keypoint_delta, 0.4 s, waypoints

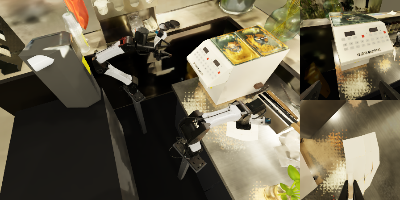R 458 886 417, 44 89 14, -23 26 -94, 9. L 59 661 808, 96 27 0, 0 1 -100, 95. Camera 1058, -7 82 56, 100 8 0

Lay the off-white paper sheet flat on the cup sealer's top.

R469449517520481517524483535 L528497459505485502503487502
